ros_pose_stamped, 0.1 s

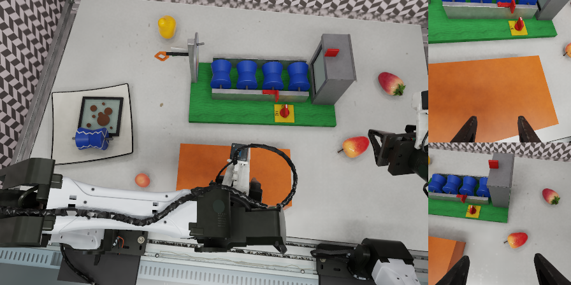R 236 -271 257, 73 18 -66, 21 -98 -3, 70. L 140 -4 148, 65 -22 -73, -12 -98 18, 42. Camera -11 50 799, 33 2 -94, 10 -99 1
right_pose: {position: {x: 0.2365, y: -0.2713, z: 0.2570}, orientation: {x: -0.906, y: -0.092, z: -0.410, w: 0.057}}
right_gripper: {position: 0.0701}
left_pose: {position: {x: 0.1398, y: -0.0044, z: 0.1482}, orientation: {x: 0.929, y: -0.024, z: 0.354, w: 0.107}}
left_gripper: {position: 0.0417}

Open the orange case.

right_pose: {position: {x: 0.2198, y: -0.2948, z: 0.2612}, orientation: {x: -0.919, y: -0.069, z: -0.386, w: 0.033}}
right_gripper: {position: 0.0705}
left_pose: {position: {x: 0.0971, y: 0.0096, z: 0.1244}, orientation: {x: 0.955, y: 0.013, z: 0.296, w: 0.028}}
left_gripper: {position: 0.0419}
